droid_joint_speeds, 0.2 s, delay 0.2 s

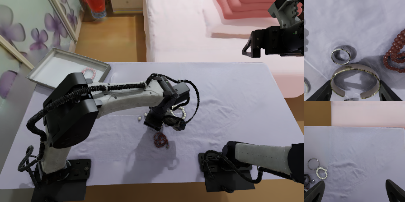R joints -12 77 99 -83 -5 -11, 281 -356 309, 50 -2 -87, 0 -100 2, 94. L joints -64 125 94 -62 0 55, 176 -50 15, -2 4 -100, -88 48 4, 69. Camera -32 -6 617, 45 -5 -89, -5 -100 3

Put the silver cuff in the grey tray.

[0.00, 0.00, 0.00, 0.00, 0.00, 0.00, 0.00, 0.57, -0.54, -0.54, 0.17, -0.01, 0.43, 0.70]
